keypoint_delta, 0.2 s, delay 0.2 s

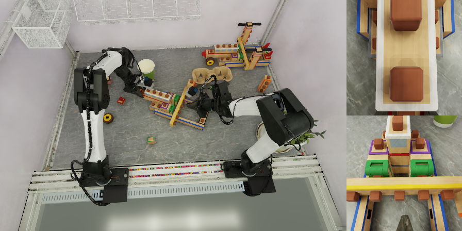R 63 782 465, -76 58 30, 37 1 93, 0. L -168 791 547, 47 86 -19, -36 -1 -93, 31. Camera 844, -2 88 47, 100 2 0

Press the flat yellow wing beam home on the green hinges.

R489514498500501498500502498 L500500500511500529489500471
